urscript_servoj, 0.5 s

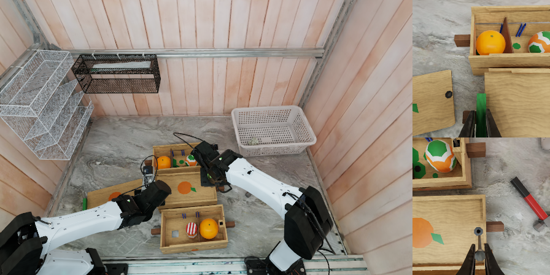R joints 42 91 74 -55 13 38, 285 -99 139, 36 4 -93, 4 -100 -2, 11. L joints -51 76 39 -18 -39 -42, 274 131 99, 76 5 -65, 6 -100 0, 11. Camera -119 -62 882, 63 -1 -77, -2 -100 0
servoj([0.7361, 1.5942, 1.2970, -0.9659, 0.2214, 0.6614]) # right
rq_move(225) # right
servoj([-0.8971, 1.3285, 0.6891, -0.3229, -0.6780, -0.7408]) # left
rq_move(226) # left

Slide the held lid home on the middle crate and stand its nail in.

servoj([0.7424, 1.6128, 1.2981, -0.9603, 0.2230, 0.6671]) # right
rq_move(243) # right
rq_move(243) # left
